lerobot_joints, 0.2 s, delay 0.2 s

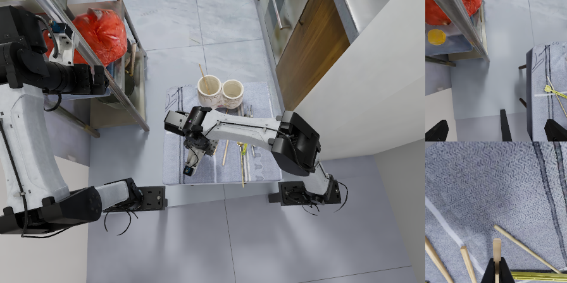R joints 66 125 97 -63 -1 -89, 164 68 43, -2 -1 -100, 42 91 -2, 6. L joints 12 77 97 -83 5 12, 281 353 310, 46 1 -89, -2 -100 -2, 95. Camera -43 43 804, 30 -2 -96, -4 -100 1
{"right_j1.pos": 65.8, "right_j2.pos": 124.6, "right_j3.pos": 97.2, "right_j4.pos": -63.4, "right_j5.pos": -0.8, "right_j6.pos": -89.4, "right_grip.pos": 6, "left_j1.pos": 12.0, "left_j2.pos": 77.4, "left_j3.pos": 97.3, "left_j4.pos": -82.8, "left_j5.pos": 5.3, "left_j6.pos": 11.9, "left_grip.pos": 100}

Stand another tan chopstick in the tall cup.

{"right_j1.pos": 59.1, "right_j2.pos": 103.5, "right_j3.pos": 92.4, "right_j4.pos": -61.5, "right_j5.pos": -13.8, "right_j6.pos": -72.3, "right_grip.pos": 0, "left_j1.pos": 12.0, "left_j2.pos": 77.4, "left_j3.pos": 97.3, "left_j4.pos": -82.8, "left_j5.pos": 5.3, "left_j6.pos": 11.9, "left_grip.pos": 100}
